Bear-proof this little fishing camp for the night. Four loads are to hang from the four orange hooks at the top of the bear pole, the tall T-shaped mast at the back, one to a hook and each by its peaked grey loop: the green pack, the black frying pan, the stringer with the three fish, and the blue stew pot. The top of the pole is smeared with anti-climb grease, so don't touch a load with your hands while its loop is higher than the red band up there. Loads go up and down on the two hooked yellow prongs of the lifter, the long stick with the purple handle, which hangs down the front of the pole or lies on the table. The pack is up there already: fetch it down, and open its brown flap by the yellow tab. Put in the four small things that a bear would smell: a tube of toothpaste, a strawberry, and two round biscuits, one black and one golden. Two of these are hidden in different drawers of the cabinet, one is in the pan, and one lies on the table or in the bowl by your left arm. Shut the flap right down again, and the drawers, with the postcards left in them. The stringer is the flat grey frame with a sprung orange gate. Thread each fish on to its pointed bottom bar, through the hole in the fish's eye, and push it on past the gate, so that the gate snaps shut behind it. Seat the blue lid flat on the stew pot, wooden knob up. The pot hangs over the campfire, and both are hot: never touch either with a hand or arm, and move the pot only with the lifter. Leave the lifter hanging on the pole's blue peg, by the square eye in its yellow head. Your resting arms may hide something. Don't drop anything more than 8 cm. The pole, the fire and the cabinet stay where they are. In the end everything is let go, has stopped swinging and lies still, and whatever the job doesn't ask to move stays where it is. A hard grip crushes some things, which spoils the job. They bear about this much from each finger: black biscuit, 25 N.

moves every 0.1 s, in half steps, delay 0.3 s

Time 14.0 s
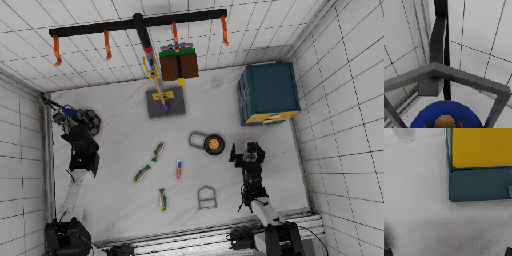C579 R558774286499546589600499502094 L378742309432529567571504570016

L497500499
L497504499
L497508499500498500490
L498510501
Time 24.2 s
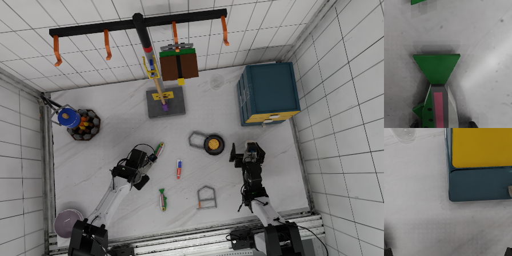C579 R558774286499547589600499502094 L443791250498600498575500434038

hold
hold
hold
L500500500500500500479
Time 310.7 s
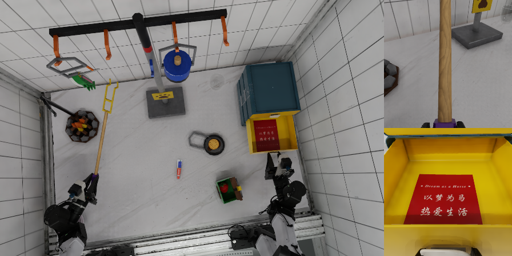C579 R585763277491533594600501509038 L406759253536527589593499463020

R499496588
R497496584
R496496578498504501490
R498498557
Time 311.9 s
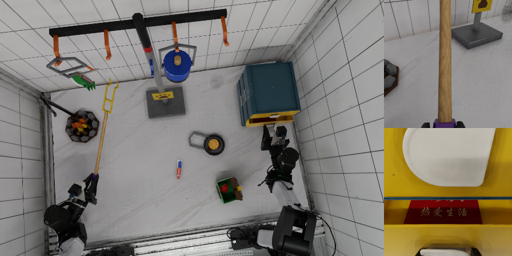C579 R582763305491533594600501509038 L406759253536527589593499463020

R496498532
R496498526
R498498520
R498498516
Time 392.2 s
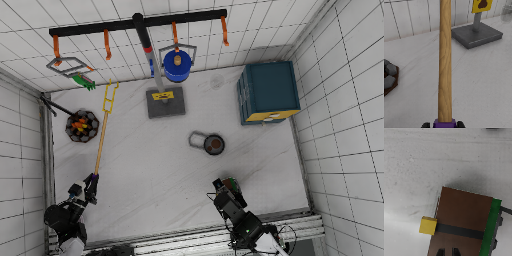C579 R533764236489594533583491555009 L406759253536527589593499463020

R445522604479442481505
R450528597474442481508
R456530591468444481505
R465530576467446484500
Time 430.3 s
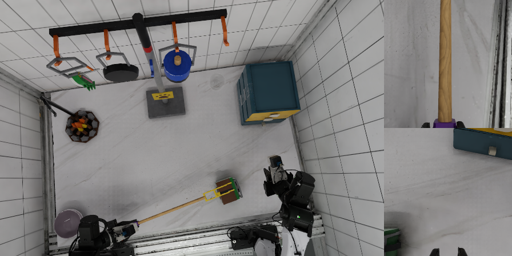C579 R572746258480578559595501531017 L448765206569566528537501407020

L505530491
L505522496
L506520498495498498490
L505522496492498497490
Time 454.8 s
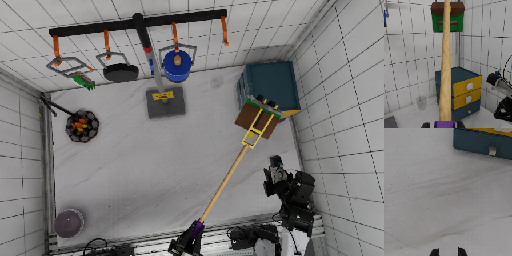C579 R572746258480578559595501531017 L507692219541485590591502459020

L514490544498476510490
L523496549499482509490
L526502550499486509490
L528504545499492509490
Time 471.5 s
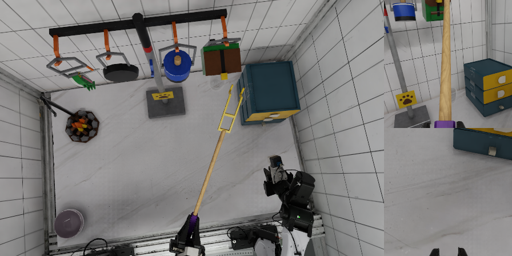C579 R572746258480578559595501531017 L504698221525490596596512477020

L487564464483514492490
L481568467482510493490
L476576473480506493490
L472580481479502496490
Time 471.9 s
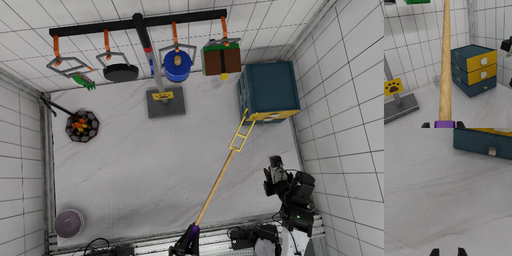C579 R572746258480578559595501531017 L504710213535496594593513466020

L468582487479498496490
L465584493479494496490
L462586499479492496490
L462582503481490497490
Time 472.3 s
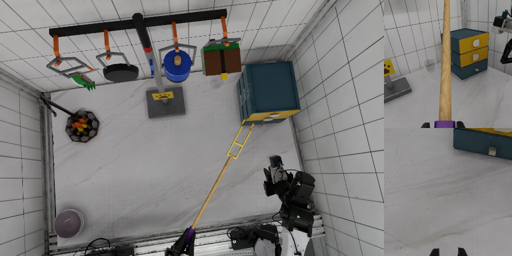C579 R572746258480578559595501531017 L501722209539504592591511460020

L462580508481488497490
L462580514481486495490
L465576515482484495490
L468584522483484496490
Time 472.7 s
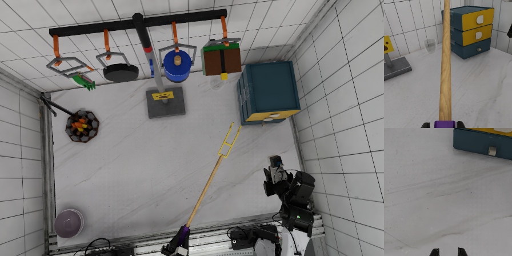C579 R572746258480578559595501531017 L496736208538514591591510461020

L470590526482482499490
L472586527485482500490
L478584529484482498490
L481584532485482496490
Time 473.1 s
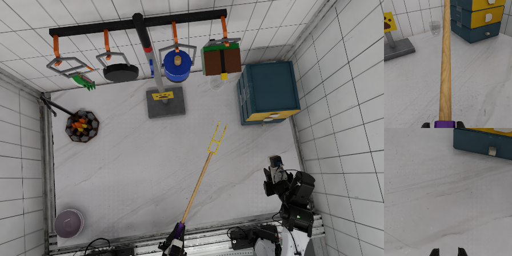C579 R572746258480578559595501531017 L492748209533522592593507465020

L482584534485482496490
L487576532486484493490
L495562528490486491490
L499548524491486489490
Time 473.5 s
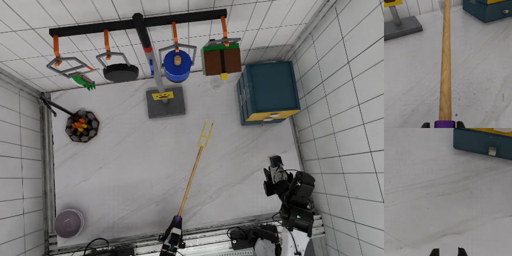C579 R572746258480578559595501531017 L488762214525531592595508471020

L500534520493488490490
L500526515494490492490
L503518512494492492490
L503518512494492492490
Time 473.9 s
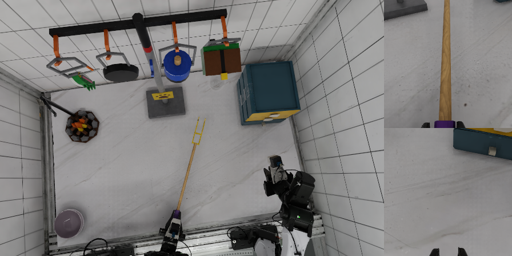C579 R572746258480578559595501531017 L487773217519538590597508476020

L503512512497494493490
L504510509498494494490
L504510509498494494490
L504512509496494495490
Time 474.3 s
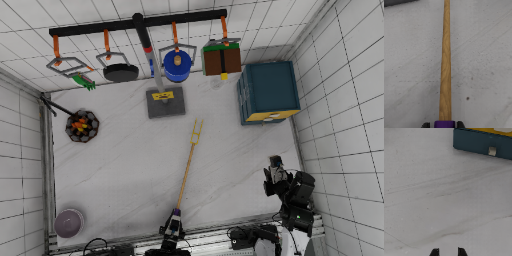C579 R572746258480578559595501531017 L486778218518542589597506477020

L502514510496492495490
L502508510497492497490
L499504509499492498490
L498500510501494497490
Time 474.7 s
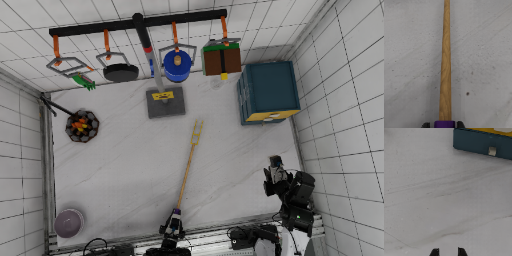C579 R572746258480578559595501531017 L486780217519545587597505477020

L498500510502494499490
L496500511502494499490
L496498511504494498490
L497498508504494498490
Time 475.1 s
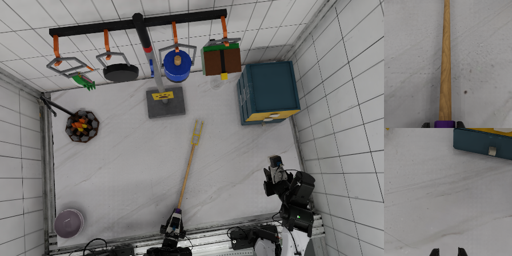C579 R572746258480578559595501531017 L487781217519547586597503477020

L501496506504496498490
L500492504504496498490
L500492504
L497492503
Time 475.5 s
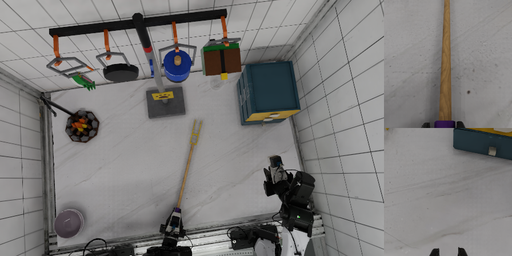C579 R572746258480578559595501531017 L487782218518547586597504478020

L497496503
hold
hold
hold
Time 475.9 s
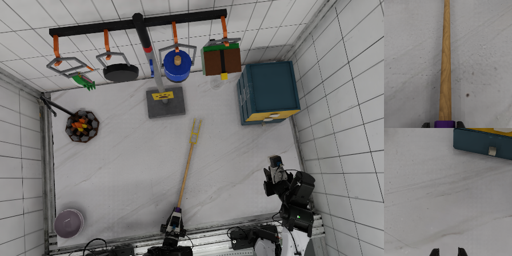C579 R572746258480578559595501531017 L487781218517546587598503479020

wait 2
L500500500496500500507
L499500498492500501500
L499502498486500502500
L500502496482502503500
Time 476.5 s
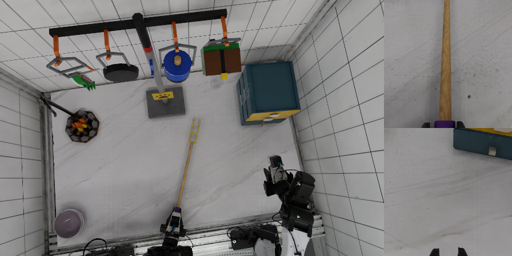C579 R572746258480578559595501531017 L487781219516546588598503480020

L501504493475504502500
L502504490471504504500
L502508488467504503500
L498512486462506508500
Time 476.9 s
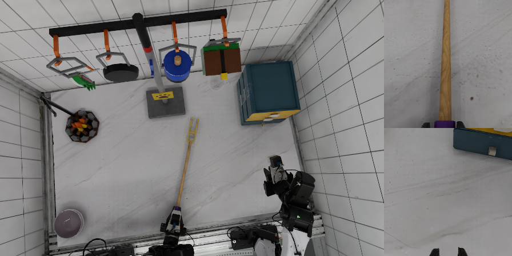C579 R572746258480578559595501531017 L486781220514549586598504482020

L493522479456508510500
L489528474454508513500
L490530472452508514500
L489530470451508512500
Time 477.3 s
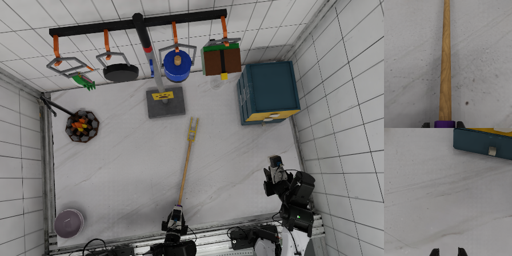C579 R572746258480578559595501531017 L488778221513557581599501483020

L488530468449508513500
L486528467449508513500
L487526464449508513500
L487528464449508513500
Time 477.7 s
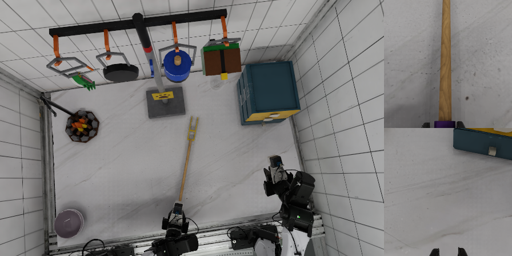C579 R572746258480578559595501531017 L488779222511569571599502483020

L486530462457510512500
L485534461465510511500
L483536460472510512500
L486532462476508510500
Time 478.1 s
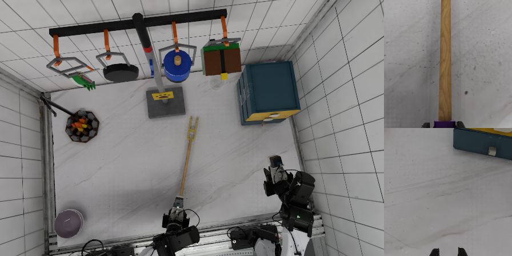C579 R572746258480578559595501531017 L488778222509580560599501484020

L488530468480508509500
L491528469482508508500
L493524475483506507500
L496518480489506505500
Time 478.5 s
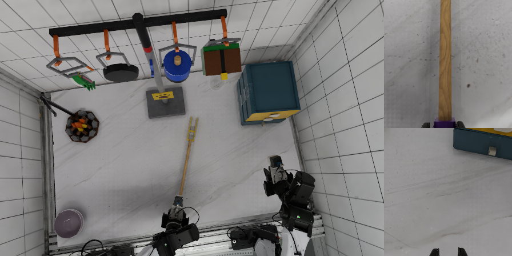C579 R572746258480578559595501531017 L487779221508583555599501483020

L496510486493504503500
L499504494
hold
hold
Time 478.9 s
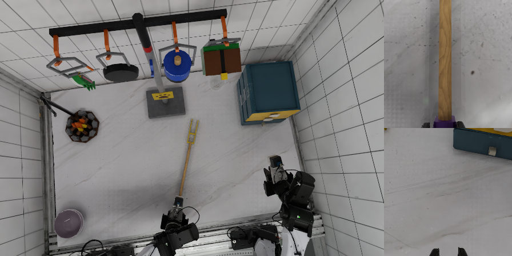C579 R572746258480578559595501531017 L486782218507587549598503481020

hold
hold
hold
L500498504
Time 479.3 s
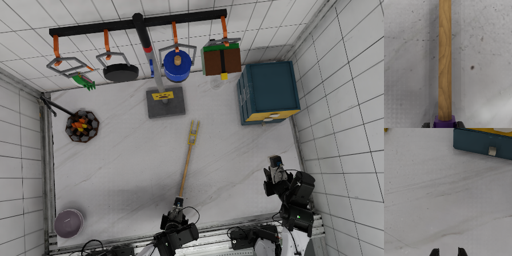C579 R572746258480578559595501531017 L486782217507588547598503480020

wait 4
L501498502502500499490
L501498502
L501496502
L501496502
L501496502
L502486504507498497490
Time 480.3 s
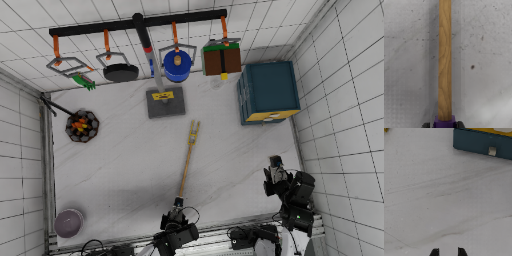C579 R572746258480578559595501531017 L486783217507588547598503480020

L502474504512500497490
L500464504515498496490
L504452505521500493490
L501446508525498492490
L497448512525498492490
L485462522533498490490
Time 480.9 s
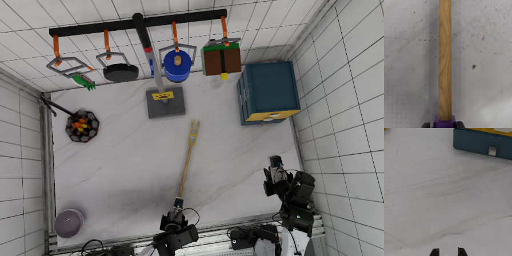C579 R572746258480578559595501531017 L486782217507587550598504479020

L477472532540500487490
L473476538548504486490
L478470544555506481490
L492454547560508477490
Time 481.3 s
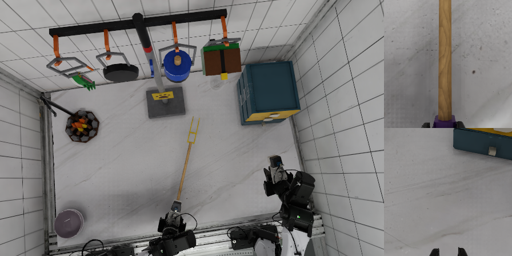C579 R572746258480578559595501531017 L483778217509581558598505478020

L500442546562508473490
L509426542563508469490
L514414538562508467490
L521398533562506467490
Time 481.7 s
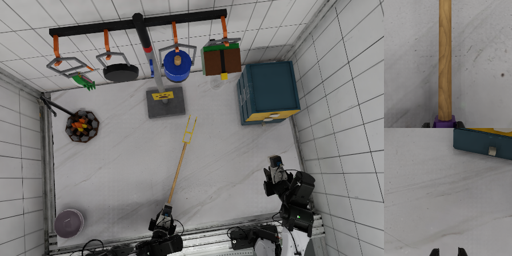C579 R572746258480578559595501531017 L475781220514568572596509473020

L526386530561504465490
L527374532561502465490
L525368533561500465490
L516366548558492468490
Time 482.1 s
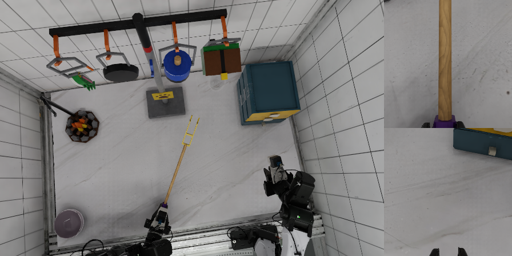C579 R572746258480578559595501531017 L473776223523547585595510469020

L510364563555486470490
L498374577549478472490
L493382586543476473490
L496400571537480475490
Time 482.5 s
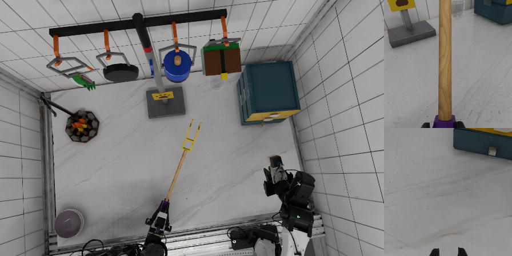C579 R572746258480578559595501531017 L476764228527522594595510470020

L492414573532482478490
L489428575527482482490
L492438567523486483490
L494442568521488489490
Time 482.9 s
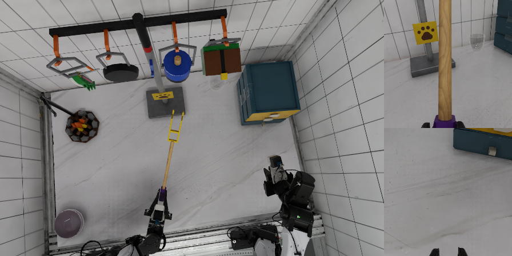C579 R572746258480578559595501531017 L474753240515505599598510484020

L499450568519490494490
L504456555515496496490
L510460553514500496490
L515462546513504499490
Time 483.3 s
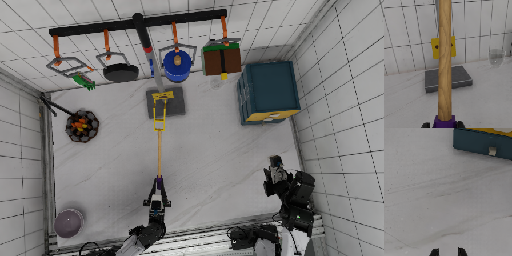C579 R572746258480578559595501531017 L470749251503497600600509497020

L517464549513502499490
L518470536510504498490
L517476530507506497490
L518478527507506497490
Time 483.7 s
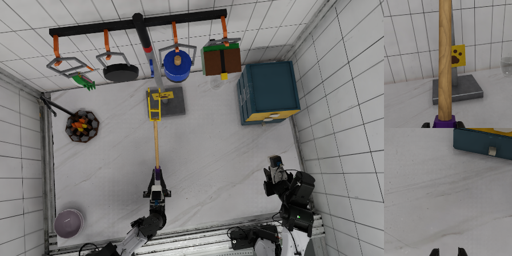C579 R572746258480578559595501531017 L469746259498494600599510503020

L517478530507506495490
L517478530507506495490
L516478528507506495490
L516478526508506494490
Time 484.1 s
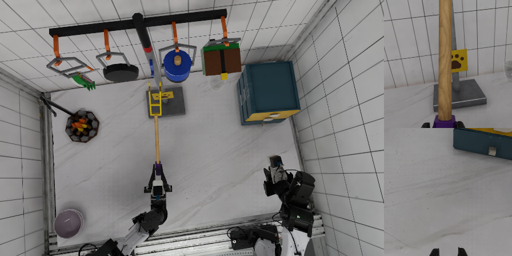C579 R572746258480578559595501531017 L469744263496493600599511505020

L516480526508506494490
L516480522507506495490
L516478517508506494490
L514478512508506494490
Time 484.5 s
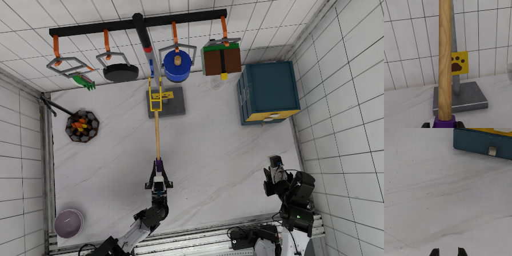C579 R572746258480578559595501531017 L470744267495493600599512506020

L513480510508506494490
L512478508508506492490
L512476508508506492490
L509478507508506492490
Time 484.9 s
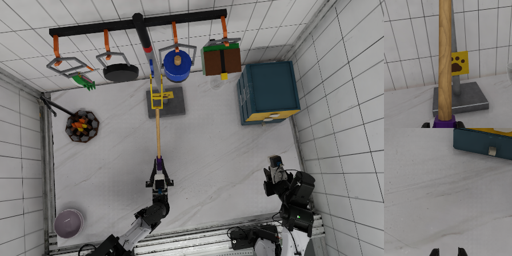C579 R572746258480578559595501531017 L470744268495493600599512506020

L507484506506506493490
L503490503505504496490
L503494501
L502496499
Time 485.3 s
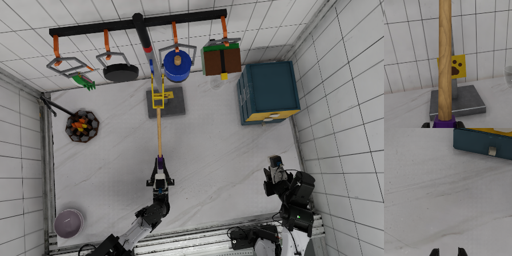C579 R572746258480578559595501531017 L471743269497491600599511504020

hold
hold
hold
hold
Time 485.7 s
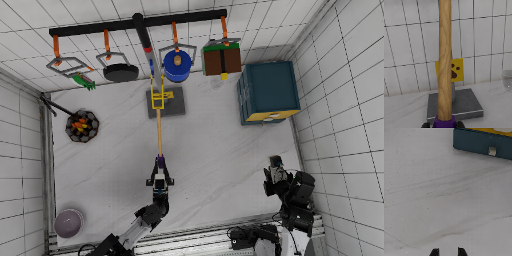C579 R572746258480578559595501531017 L472742269498489599600509503020

L496504511499496498490
L493504520
L495506533499492498490
L495508539500492500490
L502510545500492500490
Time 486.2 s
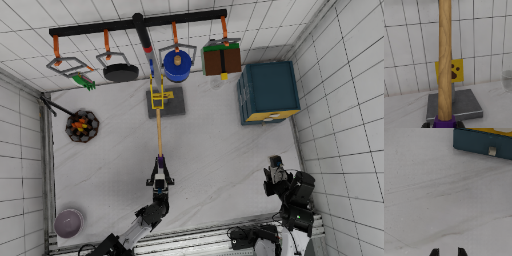C579 R572746258480578559595501531017 L472742270498489599600509503020

L503512547500492500490
L504512550502492499490
L506512550502492499490
L503510533
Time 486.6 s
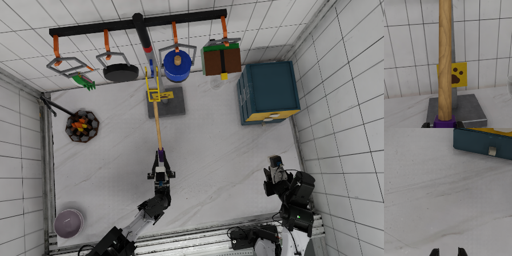C579 R572746258480578559595501531017 L472742276494488599599507507020

L504508529500496500490
L502506525500496500490
L504508529500496500490
L501512523
